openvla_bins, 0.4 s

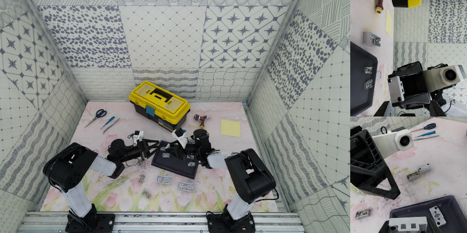R -28 157 860, -92 0 40, 35 -50 79, 35. L -92 143 844, 93 -26 27, 3 -66 -75, 44. Camera 886, 0 -63 -77

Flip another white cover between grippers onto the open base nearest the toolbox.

122 124 122 156 92 122 83 128 128 128 127 128 128 127
